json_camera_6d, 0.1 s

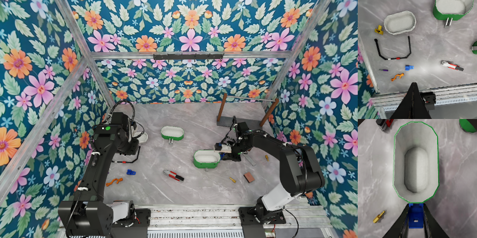R 243 209 885, -49 55 68, 1 -78 63, 24. L -224 148 761, 5 41 91, 99 12 -11, 0. Camera 888, -1 -63 -78
{"right": {"position": [0.243, 0.209, 0.885], "rotation": [-0.871, -0.315, -0.376, 0.008, -0.775, 0.632], "gripper": 0.024}, "left": {"position": [-0.224, 0.148, 0.761], "rotation": [0.149, -0.904, 0.400, 0.988, 0.116, -0.106], "gripper": 0.000}}

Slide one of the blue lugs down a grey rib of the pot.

{"right": {"position": [0.244, 0.213, 0.891], "rotation": [-0.871, -0.320, -0.372, 0.016, -0.776, 0.631], "gripper": 0.000}, "left": {"position": [-0.224, 0.148, 0.761], "rotation": [0.149, -0.905, 0.399, 0.988, 0.116, -0.106], "gripper": 0.000}}
